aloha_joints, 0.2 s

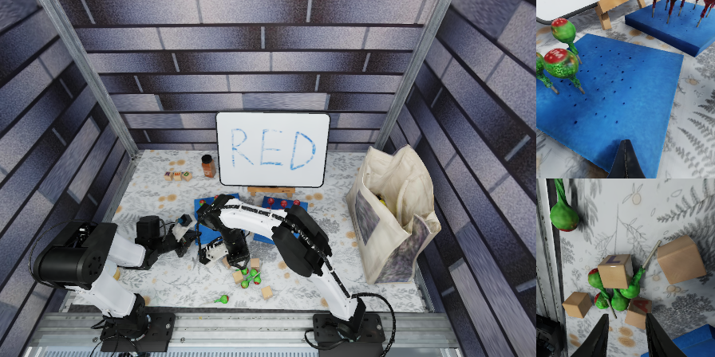R joints 58 124 101 -80 -6 -48, 175 13 68, -23 -14 -96, 93 25 -26, 35. L joints -3 94 15 38 41 32, 293 182 30, 54 -67 -50, -79 -61 -5, 0. Camera -142 -76 873, 64 0 -77, 0 -100 0
[-0.047, 1.640, 0.263, 0.671, 0.711, 0.563, 0.00, 1.015, 2.170, 1.764, -1.398, -0.107, -0.841, 0.37]

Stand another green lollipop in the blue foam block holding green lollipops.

[-0.047, 1.641, 0.259, 0.607, 0.701, 0.561, 0.00, 1.001, 2.138, 1.713, -1.347, -0.135, -0.849, 0.37]
